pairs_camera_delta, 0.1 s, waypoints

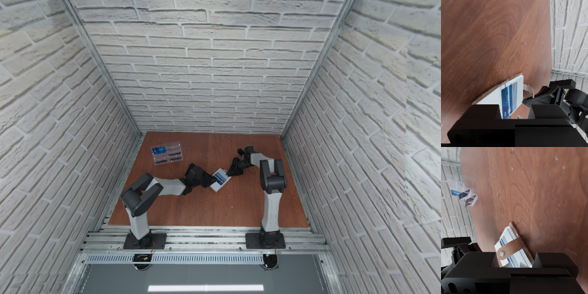R 52 182 1007, -79 34 51, 61 53 59, 18. L -30 205 964, 54 -8 84, 43 -83 -36, 13. Camera 935, 2 -62 -78

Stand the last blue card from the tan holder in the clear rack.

R: position x=+1 y=+2 z=+2 rotation rx=+0.6 ry=+0.7 rz=-0.4 grip=+2 | L: position x=+3 y=-2 z=+4 rotation rx=-0.5 ry=-0.2 rz=+0.2 grip=+1
